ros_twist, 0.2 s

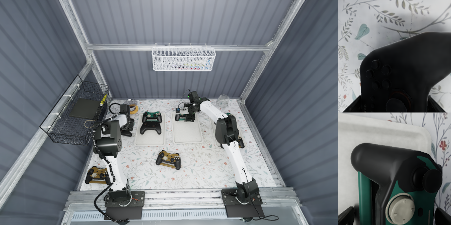R 546 -56 34, 28 37 -89, 95 3 31, 94. L 446 394 33, 35 32 -88, 1 -94 -34, 73. Camera -118 78 867, 64 -1 -77, -2 -100 0

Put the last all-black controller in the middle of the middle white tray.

right_twist: {linear: {x: -0.055, y: -0.043, z: 0.100}, angular: {x: 0.00, y: 0.03, z: -0.02}}
right_gripper: {position: 0.095}
left_twist: {linear: {x: -0.032, y: -0.006, z: 0.066}, angular: {x: -0.01, y: 0.16, z: 0.00}}
left_gripper: {position: 0.032}
